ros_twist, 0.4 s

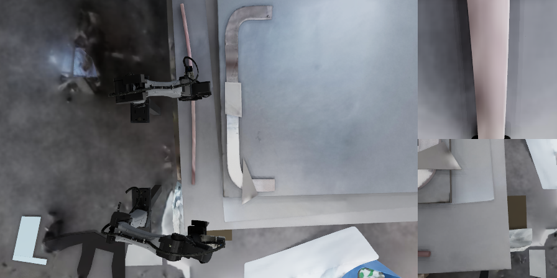R 279 -299 310, 48 1 -88, -2 -100 -2, 92. L 236 268 15, 13 0 -99, 99 4 13, 15. Camera 240 68 2000, 3 0 -100, 100 -2 3

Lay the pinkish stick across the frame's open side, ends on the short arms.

right_twist: {linear: {x: -0.001, y: 0.001, z: 0.000}, angular: {x: 0.00, y: 0.00, z: 0.00}}
right_gripper: {position: 0.093}
left_twist: {linear: {x: -0.037, y: -0.002, z: 0.070}, angular: {x: -0.01, y: 0.14, z: 0.00}}
left_gripper: {position: 0.000}
